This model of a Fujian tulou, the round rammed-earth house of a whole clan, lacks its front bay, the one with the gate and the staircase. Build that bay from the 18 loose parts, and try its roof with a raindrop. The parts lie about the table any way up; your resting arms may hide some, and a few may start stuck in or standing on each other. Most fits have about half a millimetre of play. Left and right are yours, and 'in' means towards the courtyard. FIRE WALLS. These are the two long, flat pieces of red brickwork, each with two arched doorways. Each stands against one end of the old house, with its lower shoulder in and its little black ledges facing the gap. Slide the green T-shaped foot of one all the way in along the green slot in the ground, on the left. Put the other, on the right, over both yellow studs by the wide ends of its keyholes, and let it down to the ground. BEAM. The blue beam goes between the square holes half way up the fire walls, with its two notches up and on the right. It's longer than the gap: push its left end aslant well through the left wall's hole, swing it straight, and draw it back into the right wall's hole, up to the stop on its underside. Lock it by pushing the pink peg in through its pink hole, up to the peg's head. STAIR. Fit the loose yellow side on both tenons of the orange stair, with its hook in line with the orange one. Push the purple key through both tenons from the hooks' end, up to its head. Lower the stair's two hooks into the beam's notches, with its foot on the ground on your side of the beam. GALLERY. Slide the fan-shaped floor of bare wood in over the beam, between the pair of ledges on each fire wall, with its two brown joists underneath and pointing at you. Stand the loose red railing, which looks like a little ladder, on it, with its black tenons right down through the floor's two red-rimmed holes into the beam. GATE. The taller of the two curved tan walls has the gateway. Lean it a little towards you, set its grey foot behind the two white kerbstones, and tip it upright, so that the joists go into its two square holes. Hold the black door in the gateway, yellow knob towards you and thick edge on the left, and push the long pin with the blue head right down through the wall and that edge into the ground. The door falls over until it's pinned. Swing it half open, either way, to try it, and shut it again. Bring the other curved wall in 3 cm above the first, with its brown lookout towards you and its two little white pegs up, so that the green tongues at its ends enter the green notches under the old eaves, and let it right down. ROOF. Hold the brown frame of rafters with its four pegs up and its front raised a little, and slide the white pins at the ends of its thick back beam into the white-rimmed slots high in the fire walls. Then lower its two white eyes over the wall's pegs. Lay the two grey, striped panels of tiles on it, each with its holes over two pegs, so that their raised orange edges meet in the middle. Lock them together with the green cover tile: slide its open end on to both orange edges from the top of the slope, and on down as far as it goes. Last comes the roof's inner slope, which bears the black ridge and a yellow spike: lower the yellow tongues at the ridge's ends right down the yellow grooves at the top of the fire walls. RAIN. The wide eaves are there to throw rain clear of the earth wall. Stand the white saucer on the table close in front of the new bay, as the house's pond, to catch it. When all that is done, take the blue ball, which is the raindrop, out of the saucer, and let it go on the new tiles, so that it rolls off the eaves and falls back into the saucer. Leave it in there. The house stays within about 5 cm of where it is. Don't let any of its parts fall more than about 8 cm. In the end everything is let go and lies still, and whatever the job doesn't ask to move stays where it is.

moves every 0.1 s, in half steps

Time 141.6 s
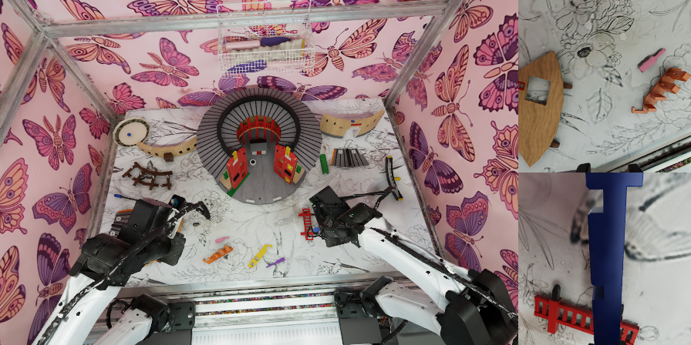C563 R547702305501597524524523406012 L444673289512594532593501463021

R435482559539492498490
R433480560541492498490
R434480556539490498490
R428476561540492500490
R426472562544492502490
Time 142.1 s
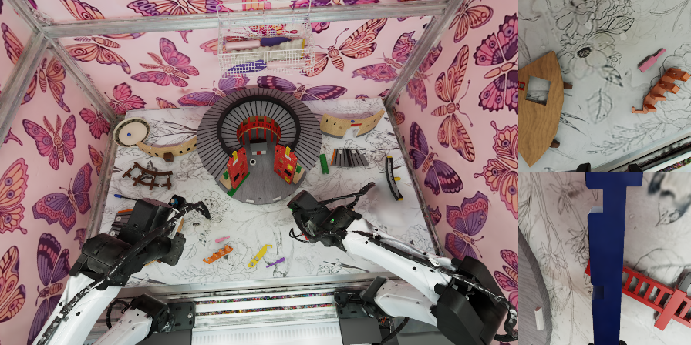C563 R534699311499591542534540415012 L444673289512594532593501463021

R430474557542494501490
R426472560546496502490
R423470563548498503490
R431470559545498504490
R427468563548502507490
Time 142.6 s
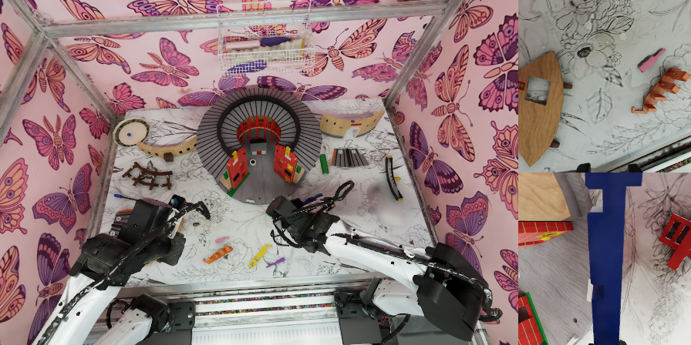C563 R520696318495580560539557428012 L444673289512594532593501463021

R426464566555506508490
R438470556547506507490
R445472556547512511490
R452470559550520515490
R453476562553524518490
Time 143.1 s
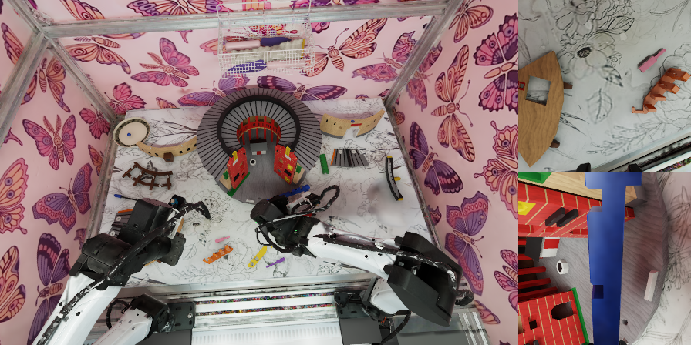C563 R510694326495563577536573442012 L444673289512594532593501463021

R456478560554528520490
R462476561557532524490
R467472558557534526490
R468472556556534527490
R470470553556534527490
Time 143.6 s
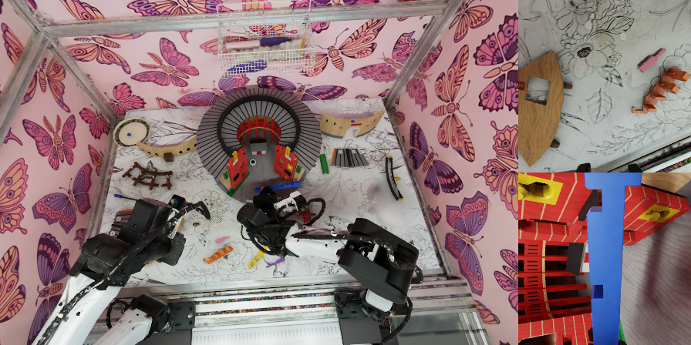C563 R503695336503540591522589460012 L444673289512594532593501463021

R472472547553532524490
R476476542550530521490
R484478537544528519490
R490478533539526517490
R494482528535524515490
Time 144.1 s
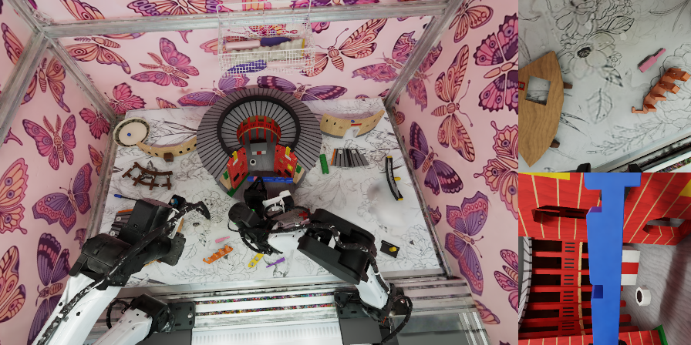C563 R497695344514518597510598481012 L444673289512594532593501463021

R496486522531522514490
R500496517526520512490 L519496522506502489500
R503502514522518510490 L541490545513506482500
R507502509516514508490 L545490551516506480500
R508504507514512507490 L555490563518508475500
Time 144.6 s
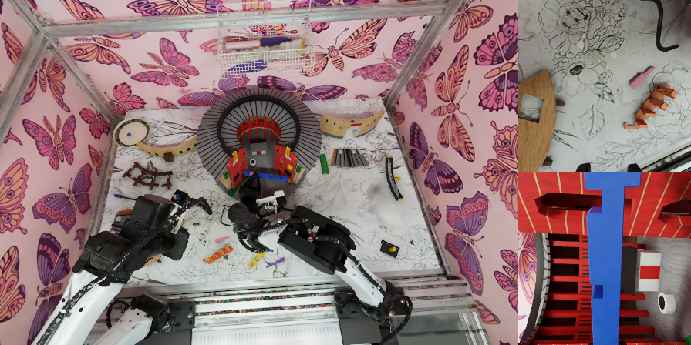C563 R495695347521506598504600493012 L448672294518592536592497462021

R509508505512512507490 L561488570521508472500
R507512505511512506490 L559488569519508471500
R509516504511512506490 L564486575522508470500
R512518502509510505490 L568484581523508466500
R513518500509510505490 L562484574522508470500
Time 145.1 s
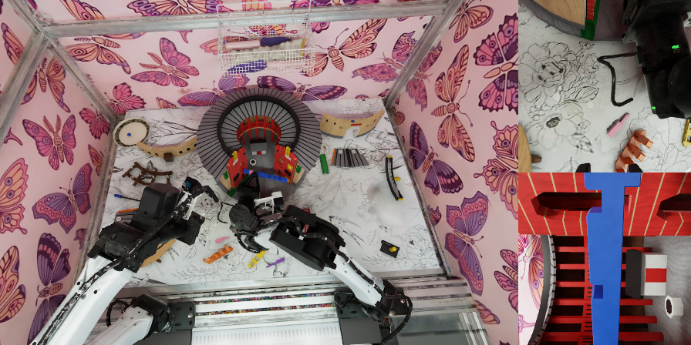C563 R494695348526501597501600498012 L458672305534584543589486457021

R513516499505508504490 L565482578523508468500
R511512498504506501490 L567480583524508464500
R511510498 L556482568520506469500
R509512499 L555486565519506471500
R509516499 L552484560517506472500
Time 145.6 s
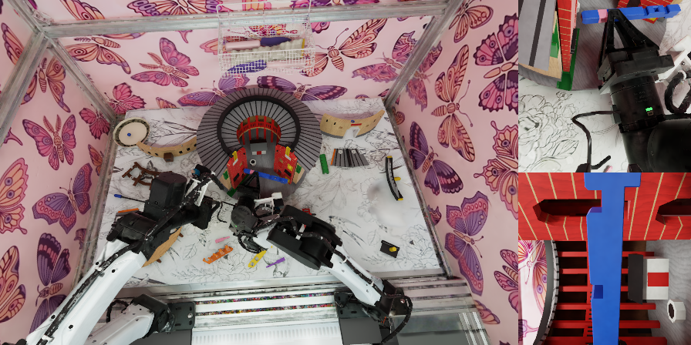C563 R495696348528500596500600500012 L467672315548573548584477452021

R507514498 L546488554515506476500
R506508500 L542492548512506479500
R504502500 L537492544511504481500
L534494540511504483500
L529496532507504486500
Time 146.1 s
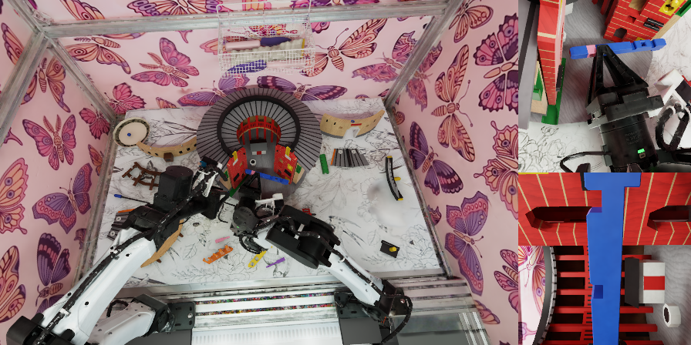C563 R495697348529499596500600501012 L473673322555567550581472449021

R501504498 L524494526507504486500
R501504498 L522492526507502488500
R501504498 L522494526507502488500
R501504498 L522496526506502489500
R500504500 L523496524506504489500
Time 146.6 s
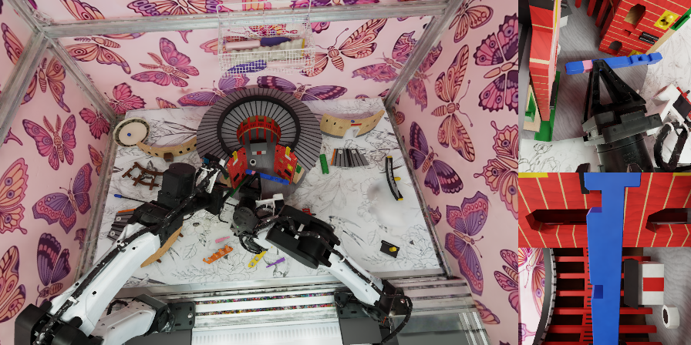C563 R496697348530500595500600501012 L476673326558563551580469448021

L518496520506504489500
L513494516505502491500
L513494511505502493500
L511496511504502495500
L509496510
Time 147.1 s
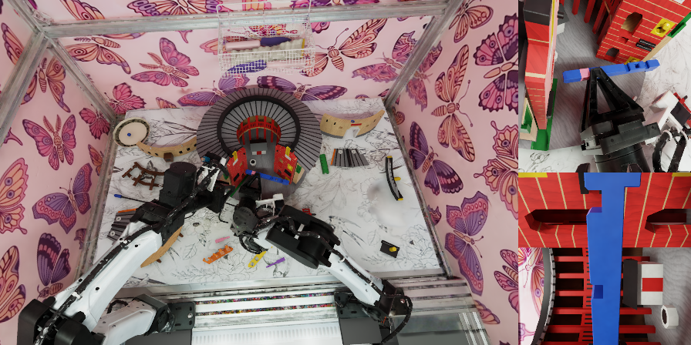C563 R496697348530500596500600500012 L477673327560561552579468447021

L507498509
L506498507
L505496504
L504498501
hold
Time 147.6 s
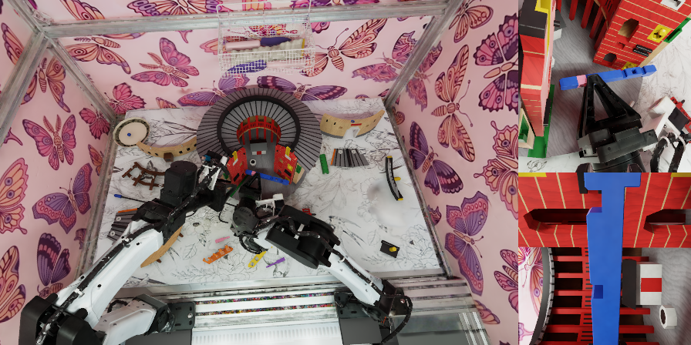C563 R496697348530500596501600500012 L478673328561559552578468446021

hold
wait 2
R498500499501498503490
R497500501502496505490
R497500503503496503490
R495500502501494503490
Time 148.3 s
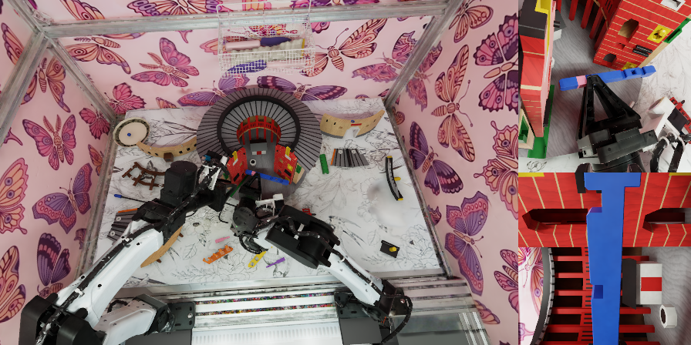C563 R496697348529500596500600500012 L478673328561559552578468446021

R494498504501492503490
R493496506501492503490
R493494506501492503490
R493492506501490503490
R493490506502490501490
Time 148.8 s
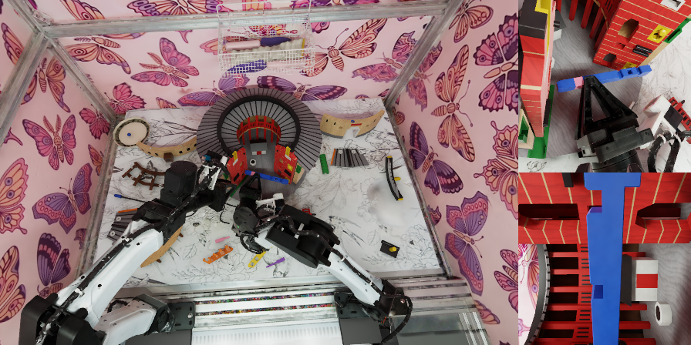C563 R495699349526500596500600500012 L478673328561559552578468446021

R493488506501492503490
R493484506503492503490
R492484504503494503490
R494482504503494503490
R494482504503494503490
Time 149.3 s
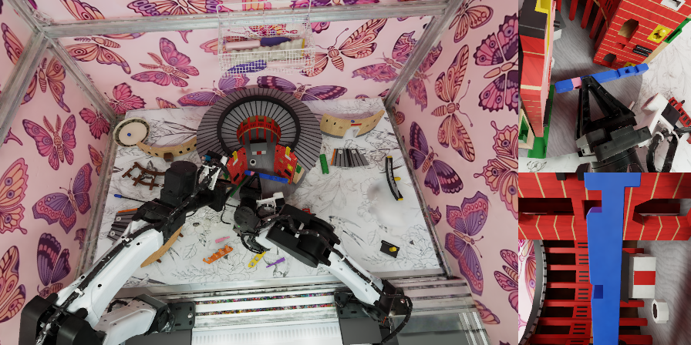C563 R495700349524500597501600499012 L478673328561559552578468446021

R494482504503494503490
R495482502502496505490
R495480502504496506490
R497480503502496505490
R497482503502498505490
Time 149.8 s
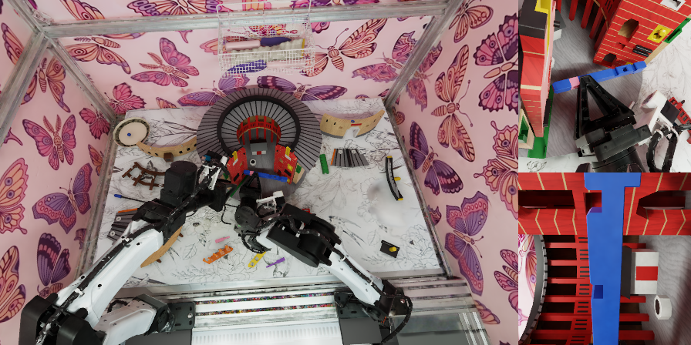C563 R494699350521500598500600500012 L478673328561559552578468446021

R499486504
R497494503501498503490
R497502503
R497502503
R497502503501498498490
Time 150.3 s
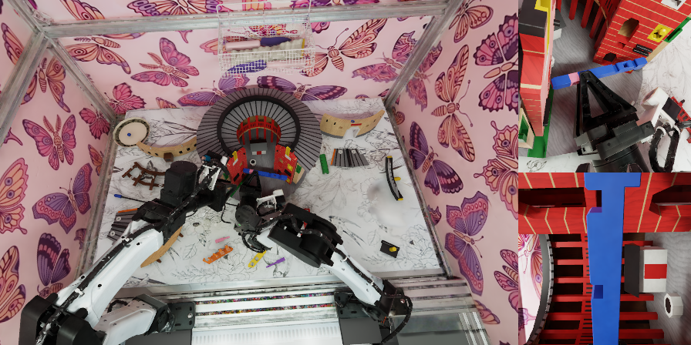C563 R494697350520499598499600501012 L478673328561560552578468446021

R497502503
R497502503501496498490
R495502502
R494502504501496498490
R495502502499494497490
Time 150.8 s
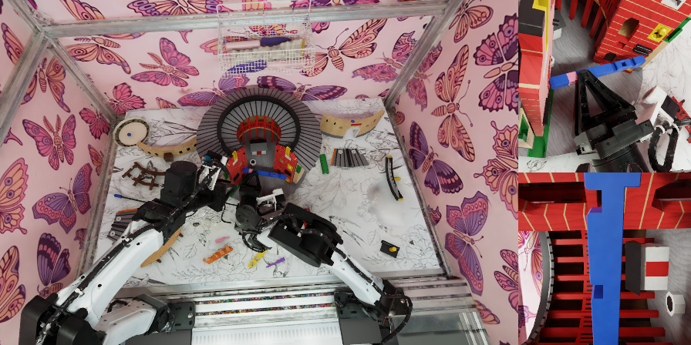C563 R493697351518499598499600501012 L478673328561560552578468446021

R494504504498494499490
R493504506499494497490
R492504505499492497490
R492502505499492497490
R492502505499492497490
R492502505499492497490
R492502505499492497490
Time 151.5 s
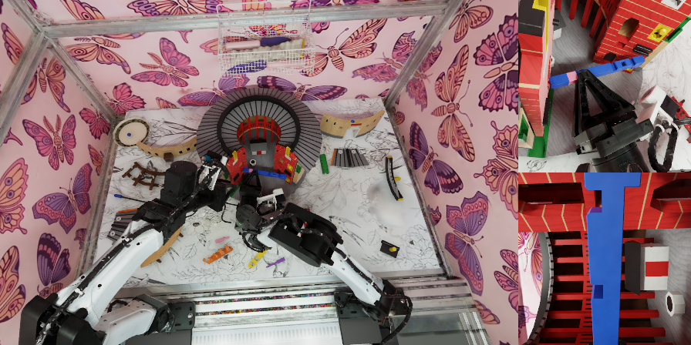C563 R493697351518499598498600501012 L478673328561560552578468446021

R492502505499492497490
R490502503499492497490
R490502503499494497490
R490502503500494496490
R490502503
R490502503
R490502503
R490502503
R490502503
R494502500501498498490
R498502499500500500490
R497502497
R495502496
R495502496
R497502497
R497504497
R498504495
R498504495501502498490
R498504495
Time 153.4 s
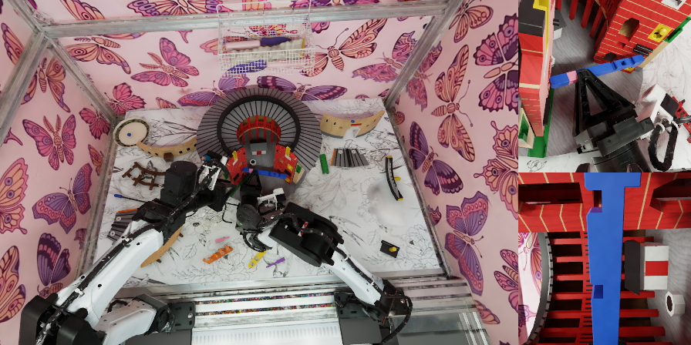C563 R494697351517499599498600501012 L478673328561560552578468446021

R499504497
R501504498
R503504499
R503506499
R503506499
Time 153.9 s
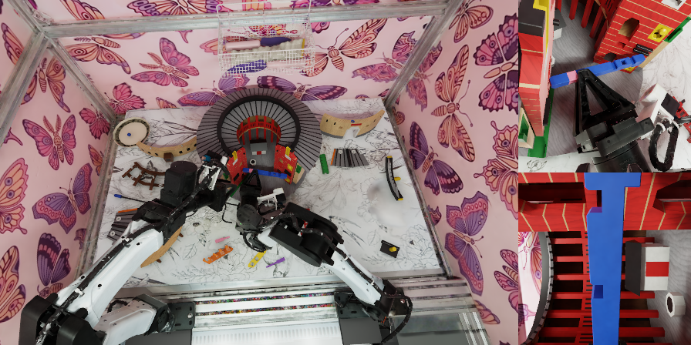C563 R494697351517499598499600501012 L478673328561560552578468446021

R501506498
R501506498
R500504500
R499504502
R499504502
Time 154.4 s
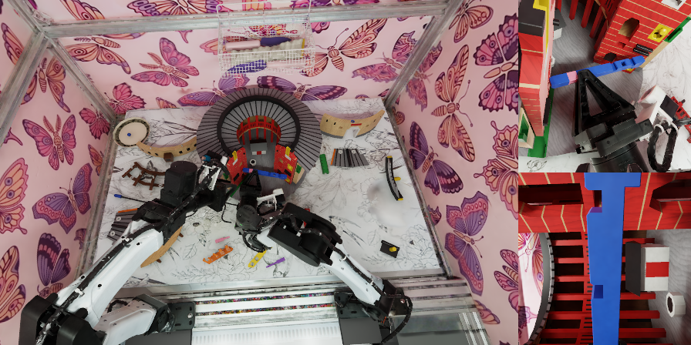C563 R493697351519498598498600502012 L478673328561560552578468446021

R499504504
R500504504499498497490
R498502506
R496502505499494497490
R492502504499494497490
R492502505499492497490
R492502505499492497490
R492502505499490497490
R492502505499490497490
R490502505500490496490
R490502505499490497490
R492502505500492496490
R492502505500492496490
R492502505500492496490
R490502505500492496490
R492502505500492496490
R492502505500492496490
R492502505500492496490
R490502505500492496490
R492502505500492496490
R492502505500492496490
R496502500499494497490
R500502496499498497490
R503502493501502498490
R506502489
R509504488500504496490
R510504491
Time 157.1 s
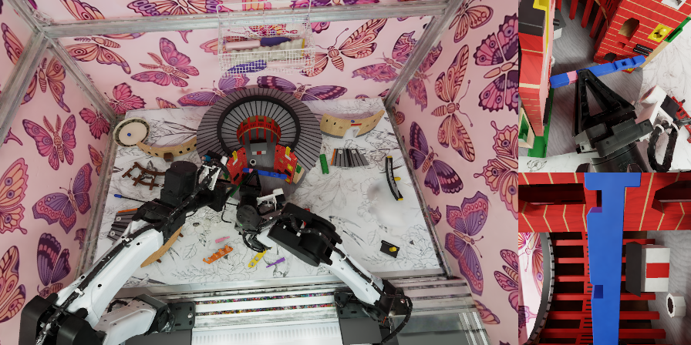C563 R494697351519498598499600502012 L478673328561560552578468446021

R512504492
R514506492
R514506492
R514506492
R514506492
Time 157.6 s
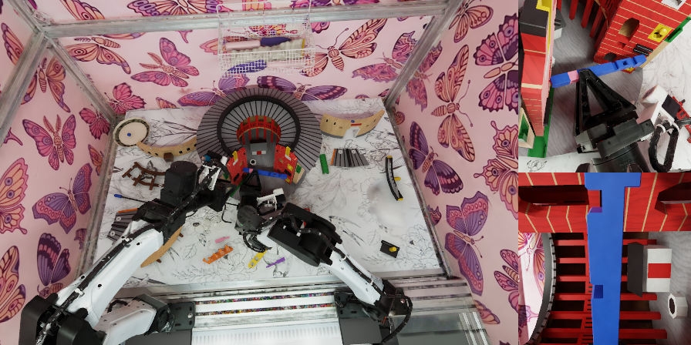C563 R494697351519498598499600503012 L478673328561560552578468446021

R511508493
R510506495
R508506496
R508506496
R503504497
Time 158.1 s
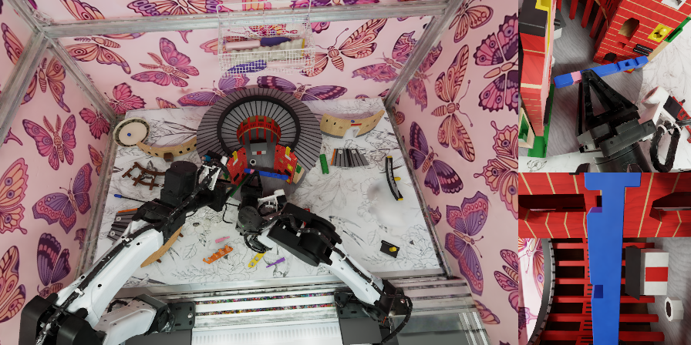C563 R495697350520498598499600502012 L478673328561560552578468446021

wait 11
R497500501
hold
hold
R496498500
R496498500
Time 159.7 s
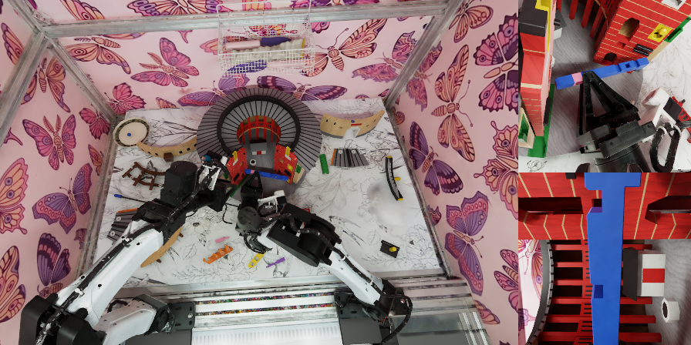C563 R495698350520498598500600502012 L478673328561560552578468446021

R496498500
hold
R497500501
R499500504
R499500504499498502490
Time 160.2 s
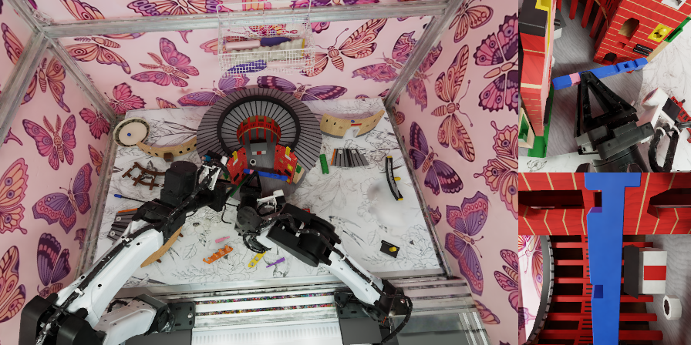C563 R494698350520498598500600502012 L478673328561560552578468446021

R499502504
R500502504
R502500505
R502498505
R500498506
